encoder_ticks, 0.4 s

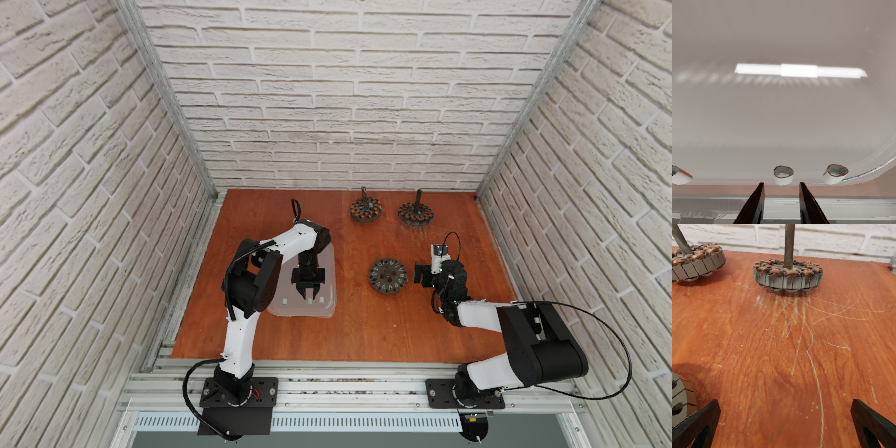R joints 8 85 21 37 8 -1, 370 -274 74, 89 -2 -46, 2 -100 8, 92. L joints -28 122 89 -78 10 -27, 265 131 39, -39 0 -92, 2 -100 -1, 24. Camera -117 58 886, 63 -1 -78, 0 -100 2
2144,3011,2283,2464,2139,2040,92,1729,3442,3065,1161,2164,1740,24

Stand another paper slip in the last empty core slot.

2144,3011,2283,2464,2139,2040,92,1727,3449,3051,1190,2160,1740,24
